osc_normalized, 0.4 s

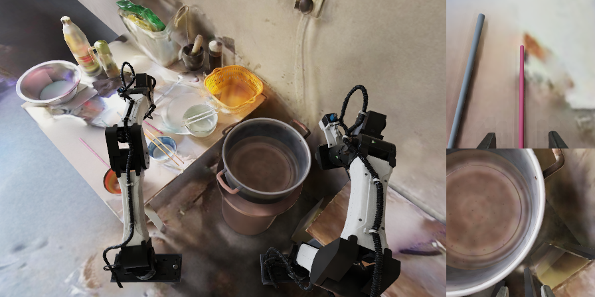R 288 -299 219, 49 10 -87, 20 -98 0, 24. L 585 351 30, 35 41 -84, 81 -58 5, 39. Camera -90 10 877, 52 -1 -86, 0 -100 2

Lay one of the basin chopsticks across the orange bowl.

[0.000, 0.000, 0.000, 0.000, 0.000, 0.000, 0.46, -0.011, -0.002, -0.071, -0.001, 0.032, 0.009, 0.17]
